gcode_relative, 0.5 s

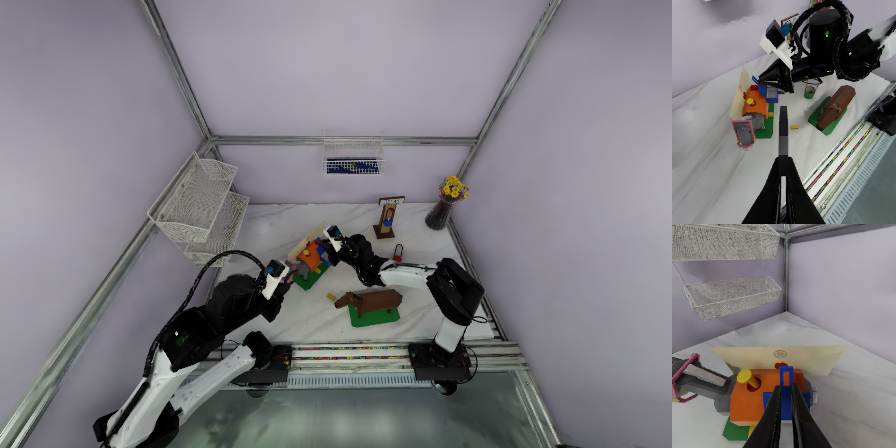R 353 96 193, 60 76 -25, 78 -62 -1, 8. L 132 197 298, 63 -52 -57, -64 -77 -1, 5. Camera -125 63 892, 63 -2 -77, -1 -100 1

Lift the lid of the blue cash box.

T1 G91 G1 X-1.7 Y-2.0 Z-0.2 A-0.1 B0.1 C0.1 S7.7
T2 G91 G1 X1.1 Y-0.6 Z-2.1 A0.2 B0.3 C0.2 S0.0
